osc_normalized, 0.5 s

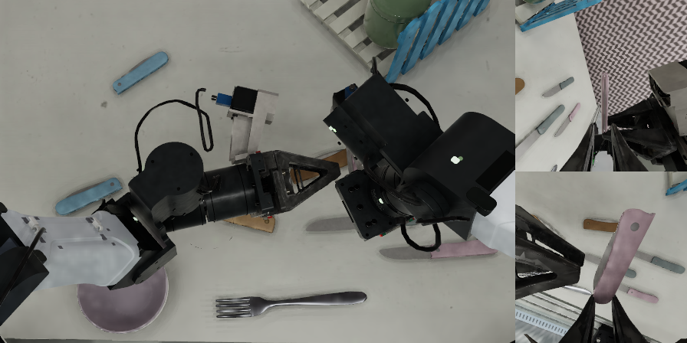R 212 -121 143, 22 10 -97, 47 -88 1, 20. L 239 -73 144, 25 -96 -9, -21 -14 97, 21. Camera -2 -3 853, 32 1 -95, 1 -100 -1

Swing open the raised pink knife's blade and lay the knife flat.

[-0.047, 0.048, 0.001, -0.005, -0.002, 0.055, 1.00, 0.005, 0.000, 0.022, -0.010, -0.011, 0.004, 0.59]
